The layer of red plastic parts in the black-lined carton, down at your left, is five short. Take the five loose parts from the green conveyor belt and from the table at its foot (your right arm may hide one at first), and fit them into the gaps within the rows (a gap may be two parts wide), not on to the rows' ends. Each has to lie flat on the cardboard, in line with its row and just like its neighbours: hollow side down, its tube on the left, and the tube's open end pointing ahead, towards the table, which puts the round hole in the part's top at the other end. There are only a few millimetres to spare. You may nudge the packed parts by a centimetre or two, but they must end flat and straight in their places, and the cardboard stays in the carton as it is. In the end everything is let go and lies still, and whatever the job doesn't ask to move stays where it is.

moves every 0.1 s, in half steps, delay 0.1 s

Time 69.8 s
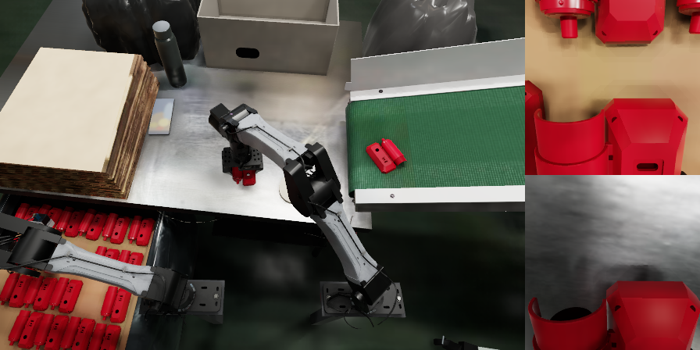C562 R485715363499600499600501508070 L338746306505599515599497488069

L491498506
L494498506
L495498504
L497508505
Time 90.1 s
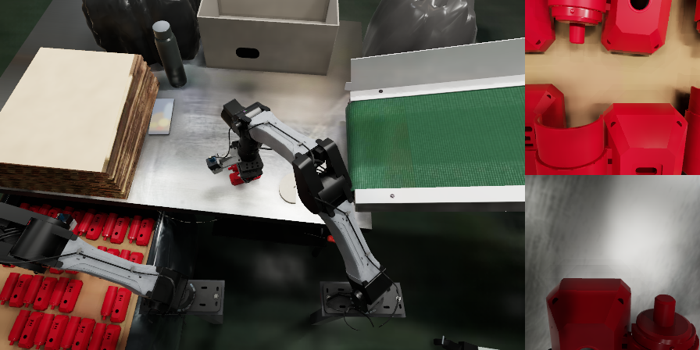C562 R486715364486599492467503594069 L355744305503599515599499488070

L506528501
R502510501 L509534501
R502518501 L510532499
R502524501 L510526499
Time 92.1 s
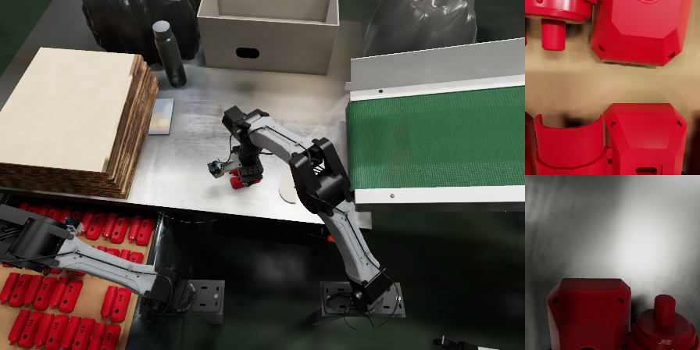C562 R486721364486599492467503594069 L356753305503599515599499489070

hold
R500498500500500500519 L500500500500500500514
R500498500500500500519
R500498500500500500514 L500500500500500500496
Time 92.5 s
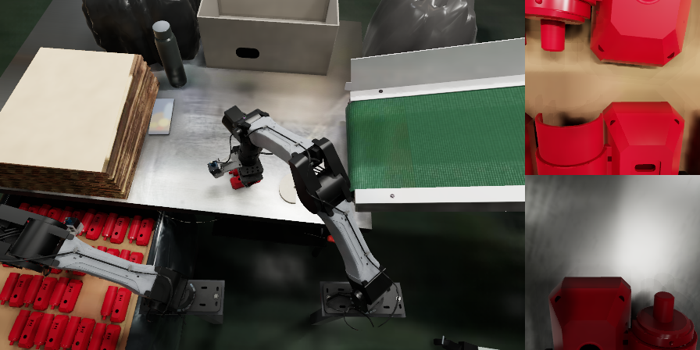C562 R486721364486599492467503594080 L356753305503599515599499489077

L500500500500500500488
L500500500500500500495
hold
hold
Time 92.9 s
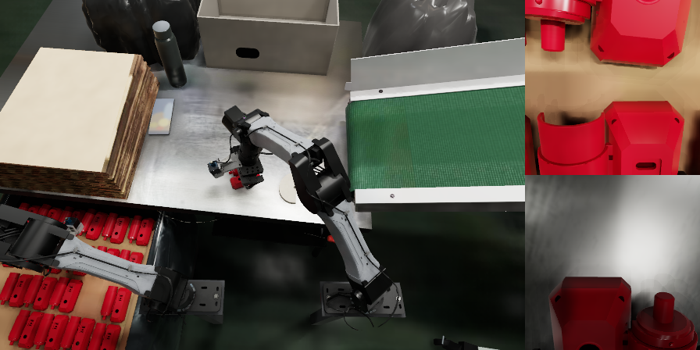C562 R486721364486599492467503594087 L356753305503599515599499489070

hold
L500500500500500500505
L500500500500500500505
hold
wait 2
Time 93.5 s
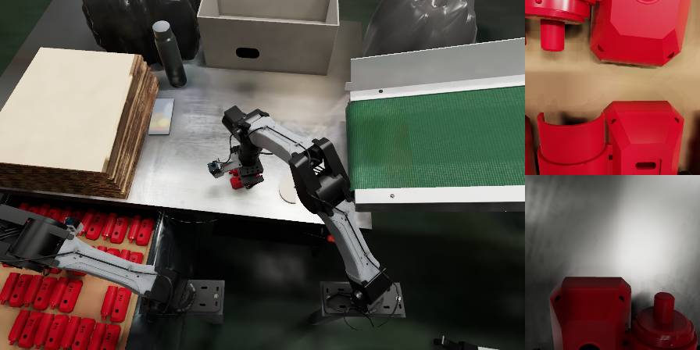C562 R486721364486599492467503594087 L356753305503599515599499489075

hold
R502486501 L492484502502500504500
R504474500 L486468503503500507500
R511442505 L485460502503500507500
R516414505 L483454504502500508500
R542392500504508500508 L482444503502500508500
R571382492507518497508 L482438503502500508500
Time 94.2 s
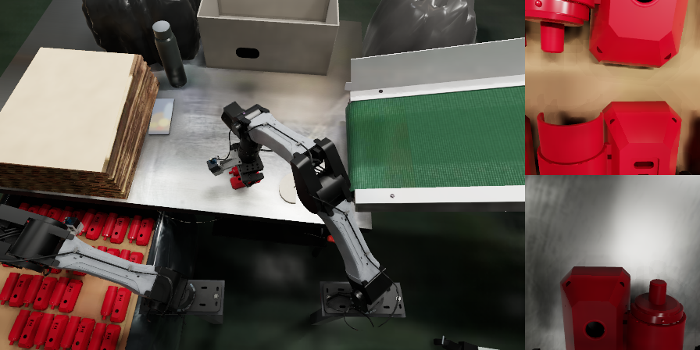C562 R486716364486599491467504594089 L356752306503599516599499489075

R606380481509530494500 L485434502502500508500
R624386476511538493500 L485434502502500508500
R630402473512542491500 L487432499501500506500
R629412474514544492500 L490432494500500500500
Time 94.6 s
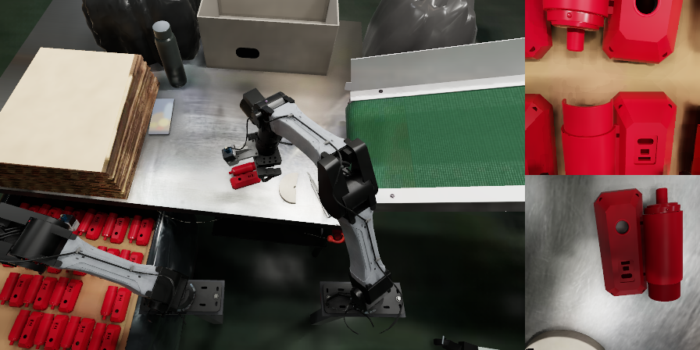C562 R504699361488599497482501598094 L355746306501599516599501489075

R626418475516546493500 L495412485499500497500
R626420475516546493500 L498390480499500497500
R626420475516546493500 L521366478499504502500
R627420473515546495500 L543354473500508504500
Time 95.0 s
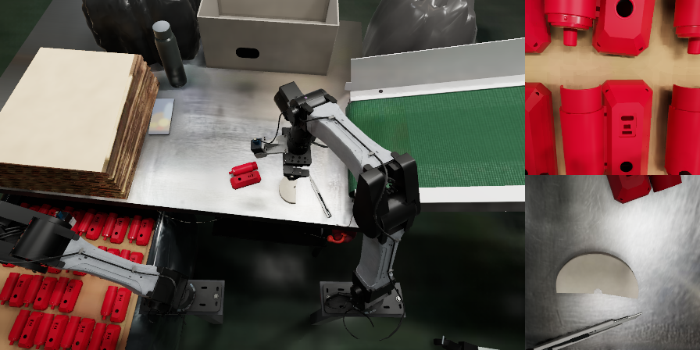C562 R522689357491600504503496600094 L357739305505599515599497488075

R628424469515546495500 L583376488500518504517
R628426464515544495500 L617408505497526501517
R626426463515544498500 L635436518497532498509
R626428463515542498500 L635446530496536500500
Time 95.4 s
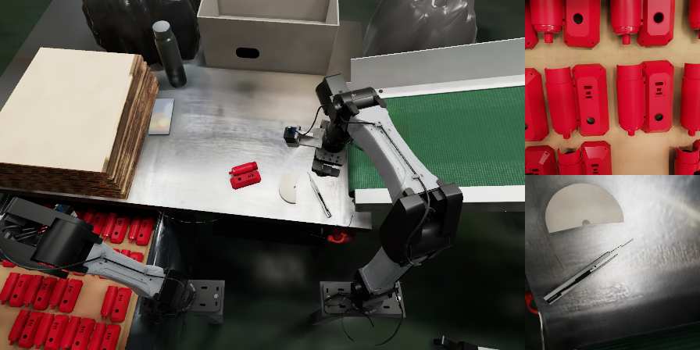C562 R545675353495599515529487595094 L372721305505599515598498479091

R614436465513538498500 L627444530496536502500
R598444467511532497500 L621442528497534505500
R569458472508522498500 L621444528497534505500
R549462481510516499500 L623450529497532505500
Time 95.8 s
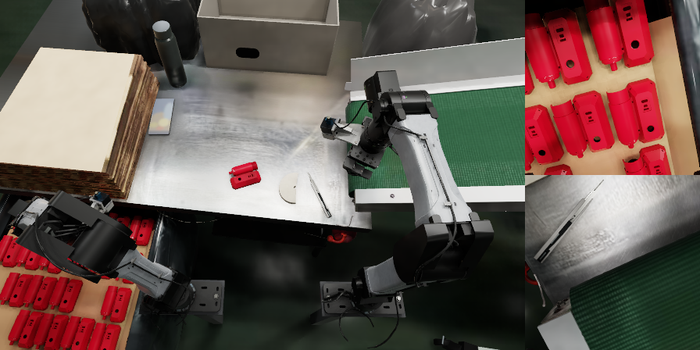C562 R562668348499598519548484586094 L394714312507599514591499459091

R527468491510508499500 L625456530495530504500
R512470496510502499500 L624458535496528502500
R506474499510500499500 L621462537494526501500
R503478499510500499500 L618466541494522501500
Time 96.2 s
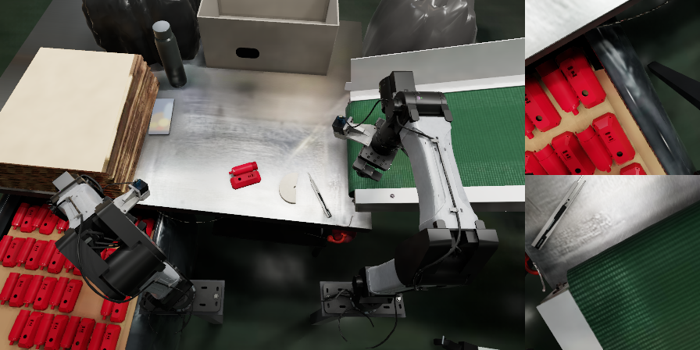C562 R565666347500598519551484585094 L415708321509599512580500440091

R502478501510500499500 L616470544494520501500
R502478501510500499500 L612472546496518502500
R502480501510500499500 L604470556497518505500
R502486501507500500500 L597466567501518506500
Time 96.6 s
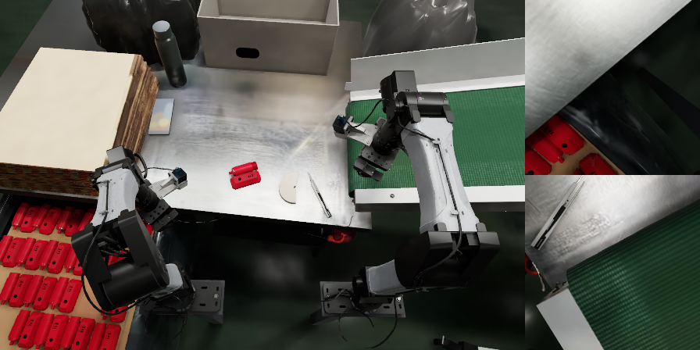C562 R565665347500598521551482584094 L434706328513599508568497427091

R503494502 L593466581503518507500
R502500504 L592472583504516505500
R501502506 L594474584504518505500
R500502504 L593474586505518503500
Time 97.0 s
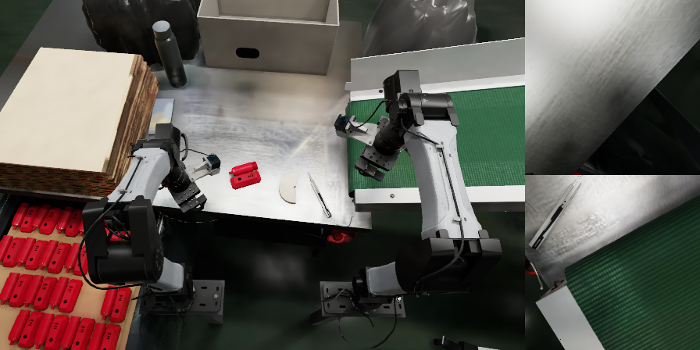C562 R565664347500597523551481584094 L453704340514599505555496416091

R500502504 L595472590507520504500
R500502504 L597472586505522503500
R500502504 L587474575505520503500
L575476565505518503500
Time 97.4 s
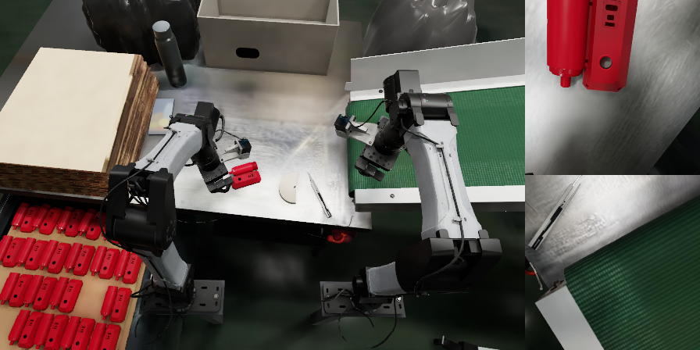C562 R565663347500597523551480584094 L471702354515599504541497409091

L550478548505514503500
L533480534503510502500
L513482520503504502500
L503484511
